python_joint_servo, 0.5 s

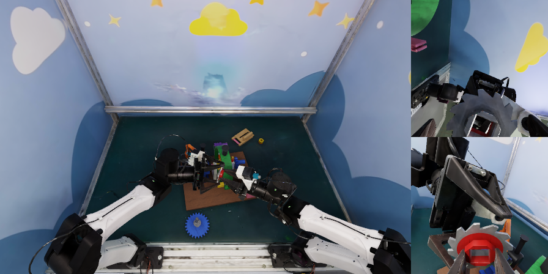R joints 43 58 24 34 -23 -10, 210 -21 256, 42 91 0, 89 -41 18, 29. L joints -33 70 39 20 51 -93, 215 1 258, 8 -99 -13, 20 -11 97, 95. Camera -132 60 879, 64 -2 -77, -1 -100 2
right.servo_j([0.749, 1.013, 0.418, 0.589, -0.393, -0.181])
right.gripper.move(0.029)
left.servo_j([-0.573, 1.223, 0.687, 0.344, 0.890, -1.627])
left.gripper.move(0.095)

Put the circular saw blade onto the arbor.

right.gripper.move(0.017)
left.servo_j([-0.573, 1.227, 0.691, 0.351, 0.890, -1.637])
left.gripper.move(0.091)
